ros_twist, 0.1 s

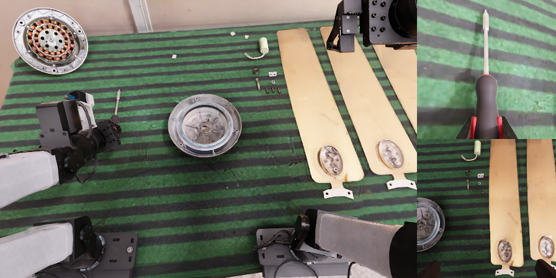R 276 -273 329, 50 0 -86, 2 -100 1, 95. L 290 223 38, 68 -13 -72, 15 -94 31, 28. Camera -27 -20 587, 46 -2 -89, -3 -100 1

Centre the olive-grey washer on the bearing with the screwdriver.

right_twist: {linear: {x: 0.000, y: 0.000, z: 0.000}, angular: {x: 0.00, y: 0.00, z: 0.00}}
right_gripper: {position: 0.095}
left_twist: {linear: {x: -0.004, y: -0.005, z: -0.002}, angular: {x: -0.07, y: 0.07, z: 0.05}}
left_gripper: {position: 0.000}
